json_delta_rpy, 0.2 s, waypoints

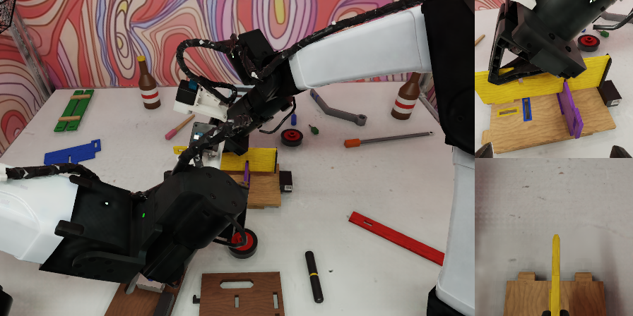R 320 40 108, 5 71 -70, 100 -7 0, 5. L 204 5 137, 89 -26 -38, -28 -96 -1, 77. Camera -127 -34 495, 74 2 -68, 0 -100 -3

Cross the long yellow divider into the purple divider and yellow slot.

{"right": {"position": {"x": 0.3, "y": 1.3, "z": -11.7}, "rotation": {"roll": -0.1, "pitch": 0.2, "yaw": 0.5}, "grip": 0.00}, "left": {"position": {"x": 0.0, "y": 0.1, "z": -0.1}, "grip": 0.82}}
